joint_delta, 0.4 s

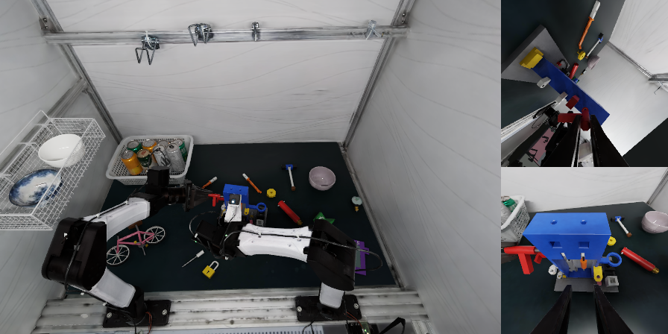R joints 68 99 70 -39 57 66, 265 -16 151, 86 -13 -50, -15 -99 -1, 29. L joints -13 91 52 1 57 -91, 343 86 164, 24 -91 -34, 63 -12 77, 12. Camera -138 -58 879, 65 -1 -76, -2 -100 -1

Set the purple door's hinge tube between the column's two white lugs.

R500500500500500500501 L468499478571473457495
